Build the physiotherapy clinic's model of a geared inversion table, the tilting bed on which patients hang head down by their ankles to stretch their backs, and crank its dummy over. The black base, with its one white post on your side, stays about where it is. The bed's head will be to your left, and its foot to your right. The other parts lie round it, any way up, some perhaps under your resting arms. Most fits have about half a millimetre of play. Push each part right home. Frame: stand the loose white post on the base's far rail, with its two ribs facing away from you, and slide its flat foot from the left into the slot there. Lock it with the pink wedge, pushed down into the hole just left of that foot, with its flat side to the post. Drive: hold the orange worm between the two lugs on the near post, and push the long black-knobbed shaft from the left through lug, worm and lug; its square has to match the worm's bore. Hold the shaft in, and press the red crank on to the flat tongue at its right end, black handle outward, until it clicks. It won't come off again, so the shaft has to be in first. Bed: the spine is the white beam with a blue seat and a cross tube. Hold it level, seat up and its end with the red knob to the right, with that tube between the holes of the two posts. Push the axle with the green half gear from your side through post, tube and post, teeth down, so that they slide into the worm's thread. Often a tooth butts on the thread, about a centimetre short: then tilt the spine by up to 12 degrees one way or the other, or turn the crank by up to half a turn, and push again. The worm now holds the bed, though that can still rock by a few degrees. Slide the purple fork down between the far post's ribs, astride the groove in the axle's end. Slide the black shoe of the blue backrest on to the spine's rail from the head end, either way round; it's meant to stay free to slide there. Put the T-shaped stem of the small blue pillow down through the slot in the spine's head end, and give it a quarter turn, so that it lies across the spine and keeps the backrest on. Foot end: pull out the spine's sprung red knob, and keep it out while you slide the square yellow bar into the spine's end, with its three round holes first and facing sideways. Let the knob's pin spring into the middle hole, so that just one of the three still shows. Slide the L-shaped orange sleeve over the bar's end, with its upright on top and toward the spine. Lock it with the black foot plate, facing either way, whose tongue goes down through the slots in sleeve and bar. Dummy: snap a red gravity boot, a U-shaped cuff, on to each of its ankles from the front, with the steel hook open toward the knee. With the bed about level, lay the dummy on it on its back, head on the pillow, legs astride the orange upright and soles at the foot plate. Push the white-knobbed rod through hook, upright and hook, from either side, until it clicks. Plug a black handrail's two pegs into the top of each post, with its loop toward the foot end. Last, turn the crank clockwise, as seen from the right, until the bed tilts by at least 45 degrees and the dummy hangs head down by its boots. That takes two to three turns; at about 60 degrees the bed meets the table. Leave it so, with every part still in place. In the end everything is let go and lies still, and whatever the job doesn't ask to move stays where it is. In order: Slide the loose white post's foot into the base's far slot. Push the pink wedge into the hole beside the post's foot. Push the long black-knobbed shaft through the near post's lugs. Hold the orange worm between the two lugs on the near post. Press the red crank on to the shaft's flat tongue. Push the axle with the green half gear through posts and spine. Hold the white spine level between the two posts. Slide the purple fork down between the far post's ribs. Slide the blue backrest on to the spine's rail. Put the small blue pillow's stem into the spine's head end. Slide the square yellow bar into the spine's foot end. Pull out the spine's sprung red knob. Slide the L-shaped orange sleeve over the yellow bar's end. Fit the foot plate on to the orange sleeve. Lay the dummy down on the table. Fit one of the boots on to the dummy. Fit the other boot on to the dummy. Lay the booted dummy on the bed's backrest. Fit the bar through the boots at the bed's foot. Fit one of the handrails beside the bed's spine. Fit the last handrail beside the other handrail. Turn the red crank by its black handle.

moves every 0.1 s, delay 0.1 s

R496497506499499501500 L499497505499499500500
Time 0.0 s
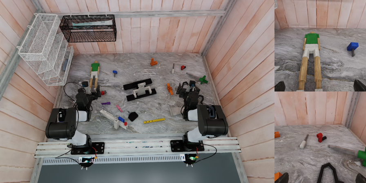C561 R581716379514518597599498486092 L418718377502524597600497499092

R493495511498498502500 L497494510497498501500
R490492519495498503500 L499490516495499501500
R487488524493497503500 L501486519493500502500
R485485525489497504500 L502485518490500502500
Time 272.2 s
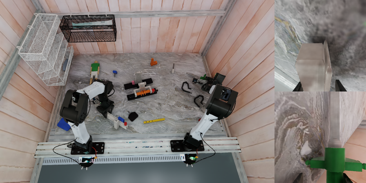C561 R624737397512567573524426563052 L447739330507591460555530578042

R506488513513493488500 L499499495
R507489521511497490500 L499499494497500501500
R508491518508499493500 L498499493497500501500
R509490513506500494500 L499498493497500501500
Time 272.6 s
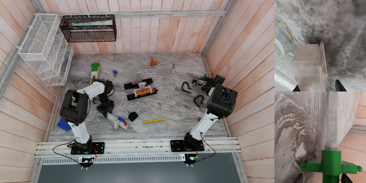C561 R624737399512560579516420558052 L447739331507592460555529578042

R507487509506500494500 L499498493496500501500
R506487507505500495500 L499498493496500501500
R505489502503500496500 L498498493496500501500
R505491498502499496500 L498499492496500501500
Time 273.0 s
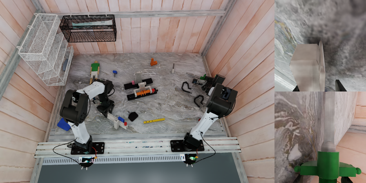C561 R625736400512558581515419556052 L447739331507592461555529578042

R505491498502499496500 L498499492496500501500
R505491498502499497500 L498499492496500501500
R504491499502500497500 L498499492496500501500
R503491499502499497500 L498499492496500501500
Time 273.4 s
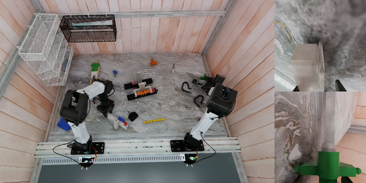C561 R625736400512558581514419556052 L447739331507592461555529578042

R503491499502499497500 L498499492496500501500
R504491499502500497500 L498499492496500501500
R503491499502500497500 L498499492496500501500
R503491499502500497500 L498499493497501501500
R504491499502500497500 L499500494
R504491498502500497500 L499501496
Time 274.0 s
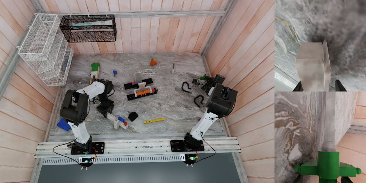C561 R625736400512558581514419556052 L447738330507591459555531578042

R505491498502500497500 L499501497
R504491499502500497500 L499501497
R504491499502500497500 L499501497
R504491499502500497500 L499501497
R505491498502500497500 L499501497
R505491498502500497500 L499501497
R503491499502500497500 L499501498
R502491500502499497500
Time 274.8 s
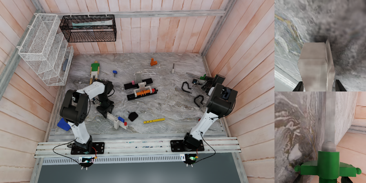C561 R625736400512558581514419556052 L447738330507591458555531577042

R502491500502500497500
R503491499502500498500
R505490498502500497488 L500500500499500500460
R507489497502501497488 L500500500499500500460
R507487497503500496493 L500500500500500500478
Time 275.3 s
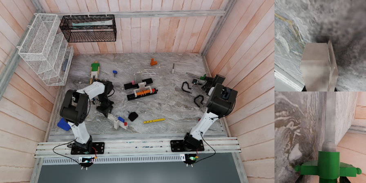C561 R625736400512558580513419557044 L447738329507591458555532577024

R508484497503501496500 L501501500500500500478
R508484497504501496500 L500501501500500500478
R507484497504501496500 L500501501
R507485497503501496500
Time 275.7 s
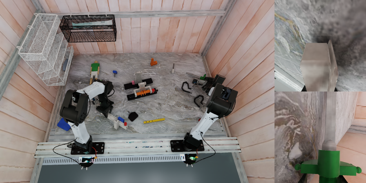C561 R625736400513558580513419557041 L447738329506590458555532577024

R506486497503501496500
R504490498503500498500
R502493499502500499500
R502493499
R502493499
R503493499
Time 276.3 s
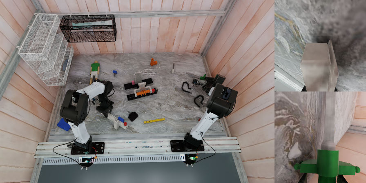C561 R625736400512558581513418556041 L447738329506590458555532577024

R503493499
R503493499
R503493499
R503493499
R503493499
R503493499
R502494499
R502494500
R501496501
R501497501
R501497501
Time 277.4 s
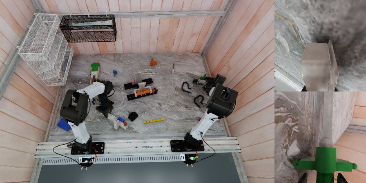C561 R626735400513557581513418556041 L447738329507590458555532577024

R501497501
R501497501
R501497501
R501498501
R501498501
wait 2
R500499500500500499460
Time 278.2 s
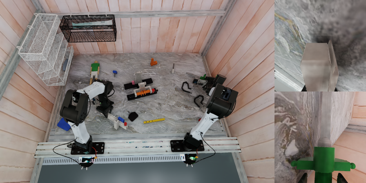C561 R626735400513557581512418555041 L447738329507590458555532577024

R500499500500500499460
R500499500500500499480
R500500499500500499480
R500500499500500499480
hold
